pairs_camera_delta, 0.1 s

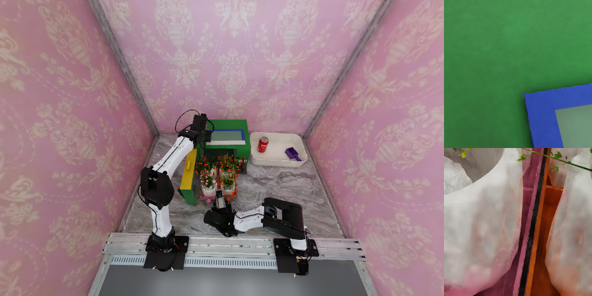R -14 285 856, -16 -38 91, 98 -17 10, 31. L -100 -78 895, 10 -14 98, 99 10 -9, 0. Camera 889, 0 -63 -78

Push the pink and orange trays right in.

R: position x=-3 y=-32 z=+29 rotation rx=-0.7 ry=-0.9 rz=-0.3 grip=-1 | L: position x=-1 y=+10 z=+3 rotation rx=-0.6 ry=+0.0 rz=+0.3
